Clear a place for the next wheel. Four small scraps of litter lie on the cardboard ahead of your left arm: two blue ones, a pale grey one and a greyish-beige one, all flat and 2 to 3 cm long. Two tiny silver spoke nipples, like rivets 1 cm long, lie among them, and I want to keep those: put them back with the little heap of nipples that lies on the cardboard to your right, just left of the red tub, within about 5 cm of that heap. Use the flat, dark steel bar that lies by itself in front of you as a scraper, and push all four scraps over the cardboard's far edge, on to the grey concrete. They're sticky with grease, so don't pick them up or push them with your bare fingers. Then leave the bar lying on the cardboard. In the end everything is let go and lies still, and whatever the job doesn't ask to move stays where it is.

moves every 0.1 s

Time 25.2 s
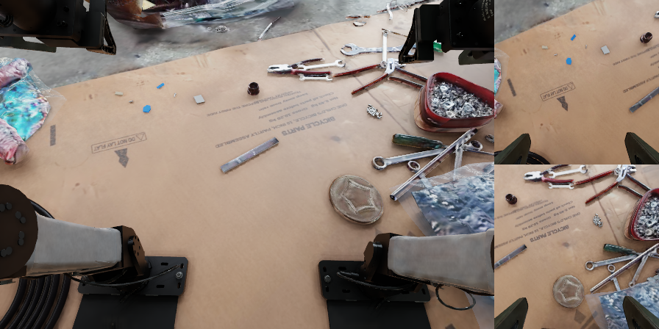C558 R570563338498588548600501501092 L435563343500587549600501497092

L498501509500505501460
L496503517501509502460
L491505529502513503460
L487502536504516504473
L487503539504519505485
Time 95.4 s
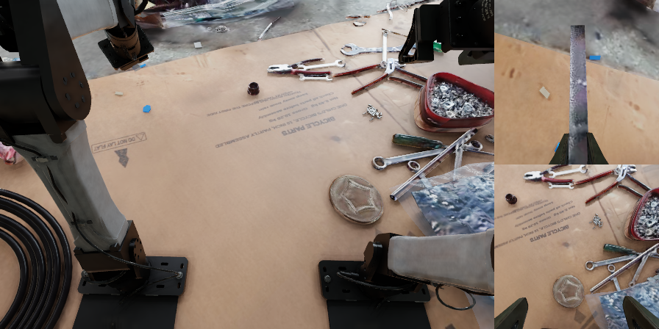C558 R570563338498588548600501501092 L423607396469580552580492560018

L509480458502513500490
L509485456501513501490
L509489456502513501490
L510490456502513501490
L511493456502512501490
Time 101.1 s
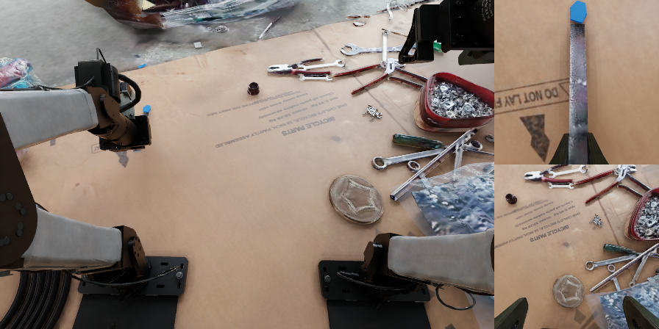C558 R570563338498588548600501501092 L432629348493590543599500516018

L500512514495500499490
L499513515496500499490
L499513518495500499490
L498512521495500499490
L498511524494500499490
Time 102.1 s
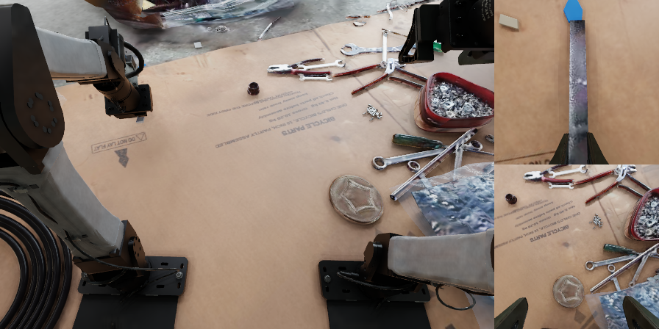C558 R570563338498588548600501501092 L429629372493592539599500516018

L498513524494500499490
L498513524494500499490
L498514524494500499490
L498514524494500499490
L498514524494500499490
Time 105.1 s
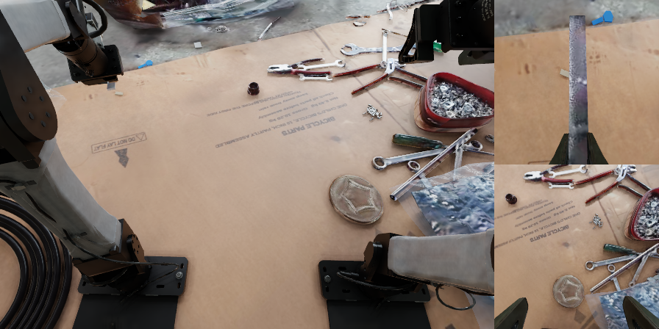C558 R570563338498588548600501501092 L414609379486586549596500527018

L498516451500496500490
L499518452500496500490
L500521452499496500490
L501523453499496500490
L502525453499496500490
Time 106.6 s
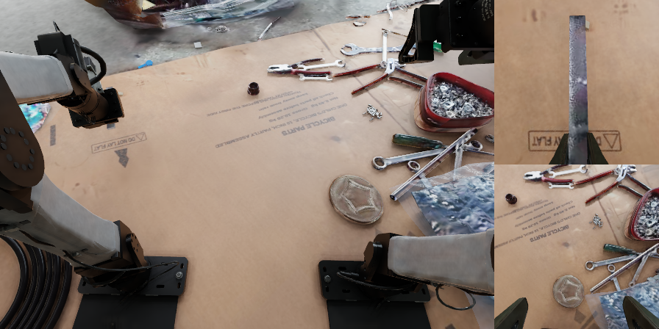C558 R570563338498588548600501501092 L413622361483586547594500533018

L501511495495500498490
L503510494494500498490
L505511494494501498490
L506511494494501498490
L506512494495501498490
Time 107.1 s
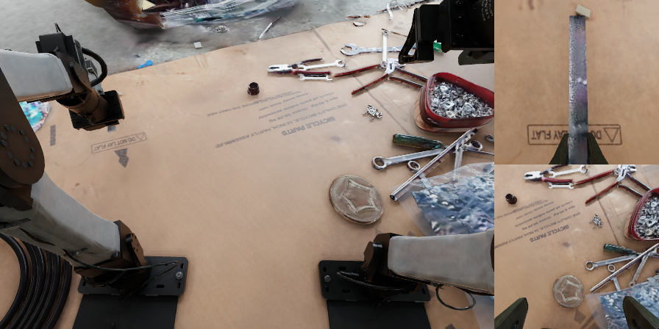C558 R570563338498588548600501501092 L414623359485589543594500533018

L507512495495501498490
L506511496496501499490
L504511496496501499490
L503510496496500499490
L502510496496500499490
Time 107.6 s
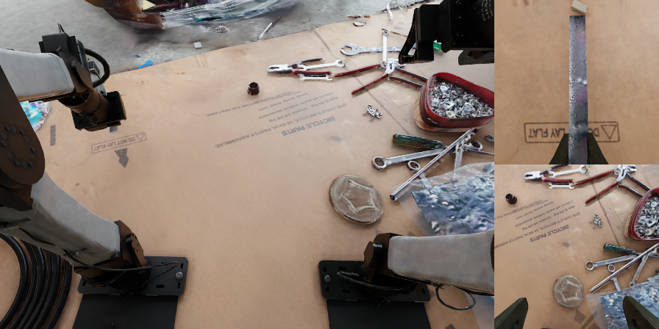C558 R570563338498588548600501501092 L415624359486590542595500532018

L502510497497500499490
L502509497497500499490
L502509497497500499490
L502509497497500499490
L502509497497500499490
L502509497
L502508498
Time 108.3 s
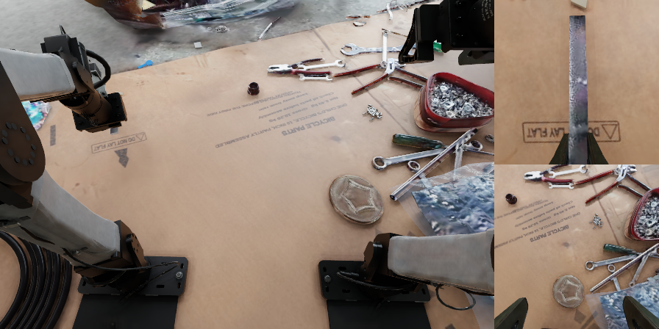C558 R570563338498588548600501501092 L416625358486590541595500532018

L501506498
L501504498
L500502498
L500502498
L500502498
L500502499
L500502499
L500502499
L500502499
L500502499
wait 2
L499509504495500499490
L497517510490500497490
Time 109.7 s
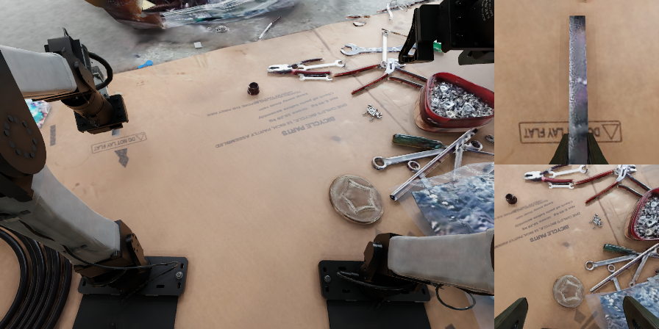C558 R570563338498588548600501501092 L416628358488592536595500532018

L495518517490500497490
L494513520493500498490
L495512517494500498490
L496512515495500499490
L495511516496500499490
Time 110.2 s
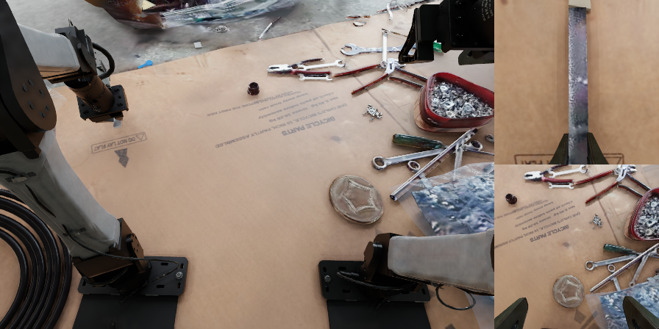C558 R570563338498588548600501501092 L413630368490595531595500532018

L495510517496500499490
L494509520496500499490
L493508523495500499490
L492507525495500499490
L492507526496500499490
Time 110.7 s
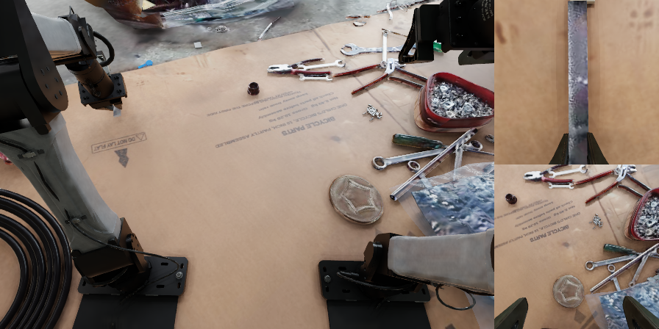C558 R570563338498588548600501501092 L409631379491596527595500532018

L492507525496500499490
L492506526496500499490
L492506527496500499490
L491506527497500499490
L491506527497500499490
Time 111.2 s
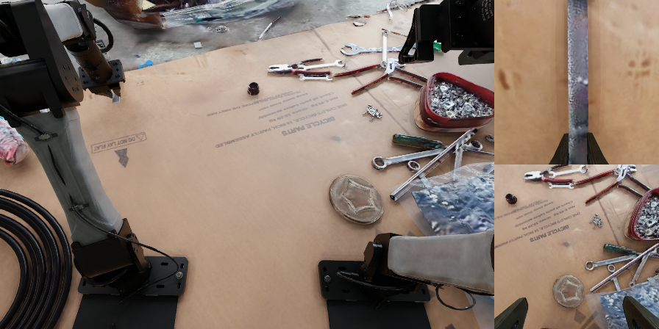C558 R570563338498588548600501501092 L405631391492597523595500532018

L491506527497500499490
L491501527
L492496526
L493474520505500502490
L494454515511500504490
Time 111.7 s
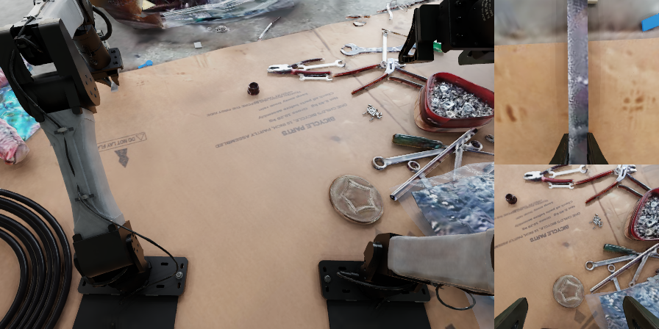C558 R570563338498588548600501501092 L402630400493598520595500532018

L498452505512500504490
L501451499514500505490
L507449488516501505490
L514452477515501505490
L519466466512502504490
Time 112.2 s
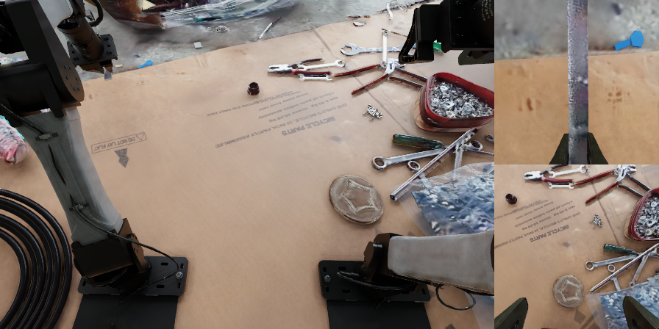C558 R570563338498588548600501501092 L403616399487591538595500531018

L521479461510502503490
L521490458507502503490
L520496457506502502490
L519499458506502502490
L517499458507501502490
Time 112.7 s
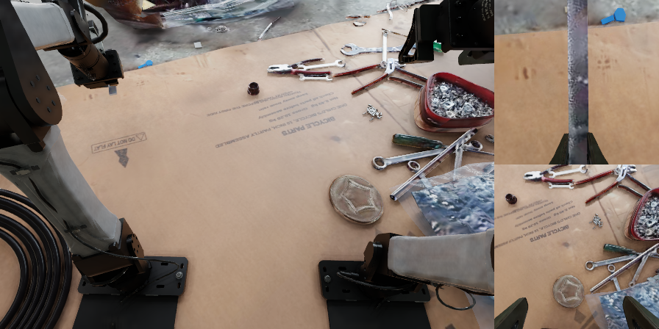C558 R570563338498588548600501501092 L411615383486587547596500529018

L517501459507501502490
L517504459507501502490
L515511462505501502490
L513517465503501501490
L509527474497501500490
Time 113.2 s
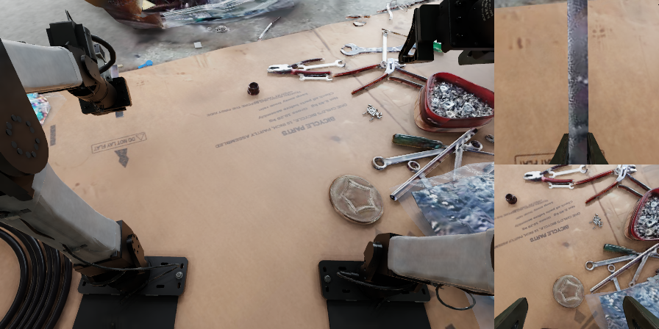C558 R570563338498588548600501501092 L417621369485584553596500528018

L506533482494501499490
L503524491495501499490
L501527497494500499490
L501528500494500499490
L500526504495501499490
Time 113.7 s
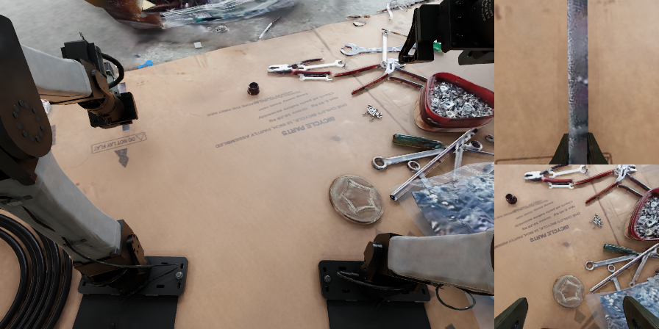C558 R570563338498588548600501501092 L418632367487588546596500527018

L499516505
L497508509500500500490
L496503512
L497503512501500501490
L497504509
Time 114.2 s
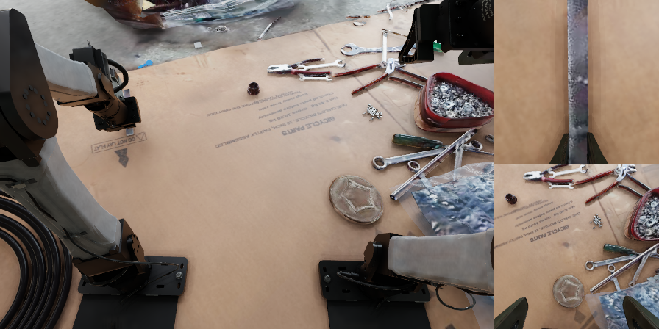C558 R570563338498588548600501501092 L418636369488589544596500527018

L497506508500500500490
L498506505
L499503502497500500490
L500501499495500499490
L500501498496500499490
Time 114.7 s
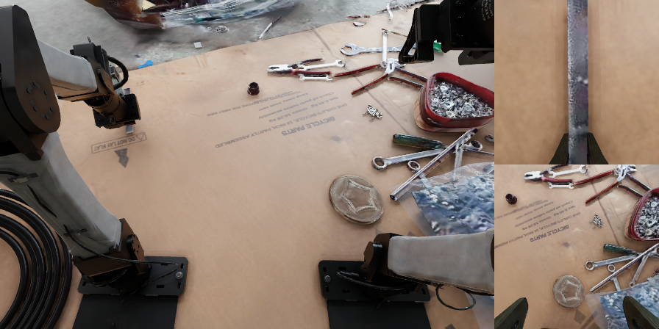C558 R570563338498588548600501501092 L417636370488590542596500527018

hold
hold
hold
L500500500500500500533
L500500500500500500533
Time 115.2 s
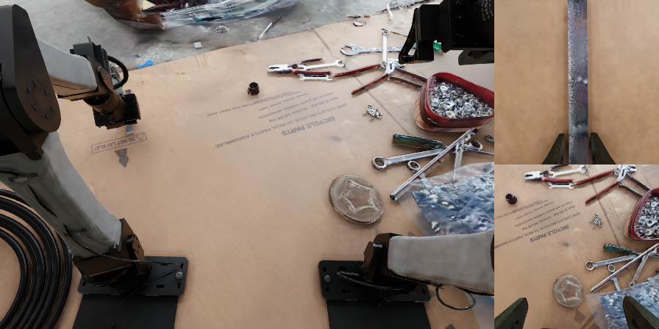C558 R570563338498588548600501501092 L417636370488590541596500527037

L500501500500500500523
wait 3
L499486503504500501500
L498472507508500503500
L498456506512500504500
L498442506516500505500
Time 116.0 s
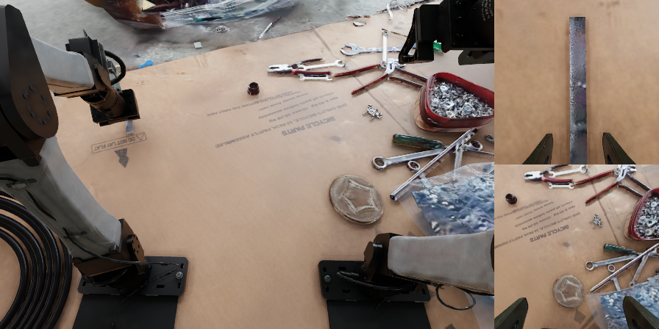C558 R570563338498588548600501501092 L417630372487587547596500527049

L501445494516500505500
L504458482513500504500
L507478474508500502500
L507491474504500502500
L502492492503500501500
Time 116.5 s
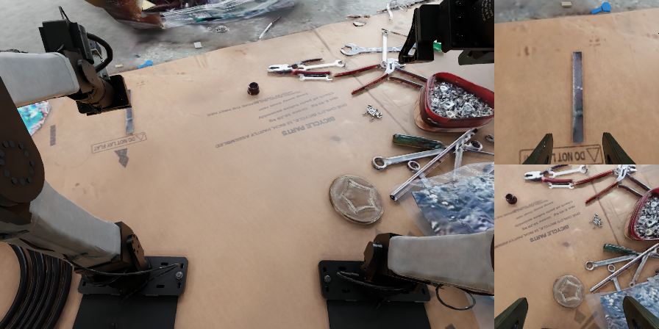C558 R570563338498588548600501501092 L418615368483578560596500527049

L497488508
L497489511
L497491508
hold
hold
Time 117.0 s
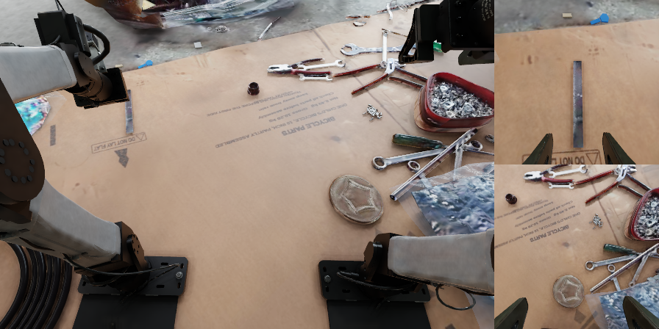C558 R570563338498588548600501501092 L417612371483577561596500527049

hold
hold
hold
hold
hold
hold
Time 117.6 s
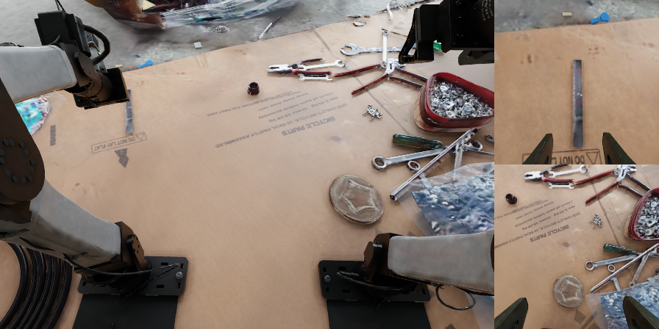C558 R570563338498588548600501501092 L417612370483577561596500527049

hold
hold
hold
hold
hold
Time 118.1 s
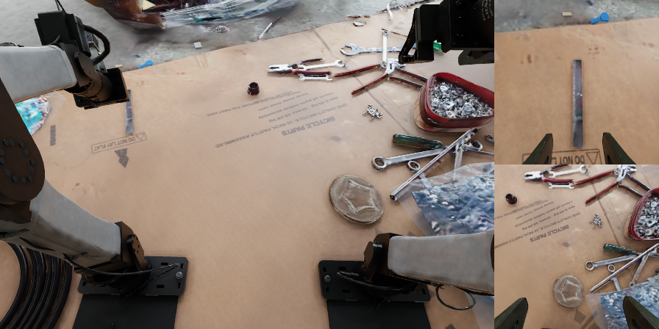C558 R570563338498588548600501501092 L417612370483577561596500527049

hold
hold
hold
hold
hold
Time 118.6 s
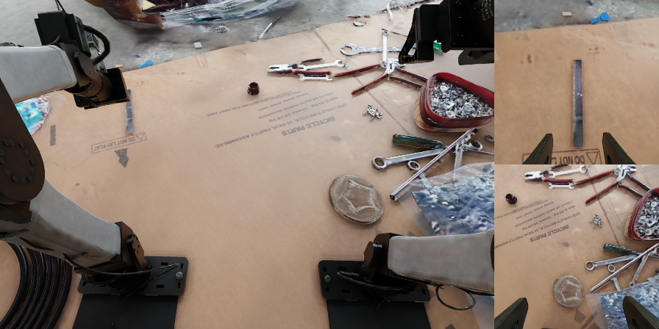C558 R570563338498588548600501501092 L417612370483577561596500527049

done
